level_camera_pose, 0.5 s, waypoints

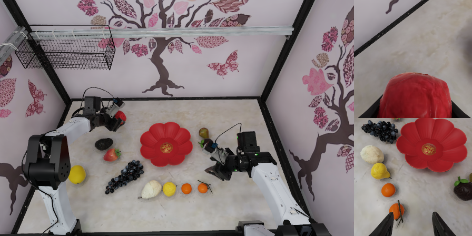R 130 743 375, -63 71 31, 44 0 90, 54. L -290 791 648, 36 69 62, 76 16 -63, 63. Camera 889, 0 77 64, 100 0 0
R533686344437571531544500590054 L428698412536569562576516437063

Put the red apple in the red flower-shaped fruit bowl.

R534674351441565548564500577055 L445691402526567569585519450045
